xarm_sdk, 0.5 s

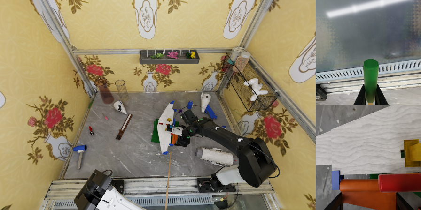R 235 -107 104, 7 45 -89, 97 -23 -4, 70. L -135 -10 104, 13 -2 -99, 18 98 0, 13. Camera -109 17 849, 64 -1 -77, -2 -100 0
right.set_servo_cartesian([234.7, -107.0, 104.4, -177.6, -27.1, 75.4])
right.set_gripper_position(635)
left.set_servo_cartesian([-135.4, -10.3, 103.6, 179.8, 7.5, 169.8])
left.set_gripper_position(121)

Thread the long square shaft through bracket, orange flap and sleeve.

right.set_servo_cartesian([236.5, -99.7, 104.3, -177.2, -26.5, 76.8])
right.set_gripper_position(604)
left.set_servo_cartesian([-135.3, -10.1, 103.4, 179.7, 7.5, 169.8])
left.set_gripper_position(0)
